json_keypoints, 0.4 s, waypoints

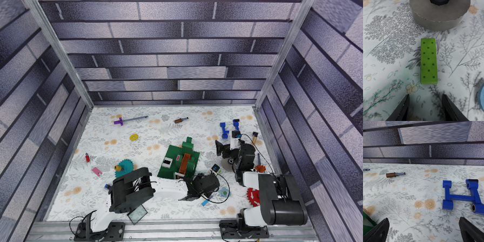R 375 -273 130, 92 26 -30, 24 -97 -10, 95. L 208 -183 16, 50 -46 -73, -69 -72 -3, 46. Camera -115 -36 903, 63 -1 -78, -2 -100 0
{"right": {"points": [264.9, -303.3, 165.9, 361.8, -217.2, 136.2, 388.8, -328.0, 124.6]}, "left": {"points": [148.2, -127.9, 104.4, 185.7, -206.4, 15.4, 231.2, -159.2, 17.2]}}

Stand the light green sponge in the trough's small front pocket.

{"right": {"points": [264.9, -303.3, 166.0, 361.8, -217.2, 136.4, 388.9, -327.9, 124.9]}, "left": {"points": [160.7, -142.3, 105.1, 198.8, -224.9, 20.1, 245.0, -177.8, 20.6]}}
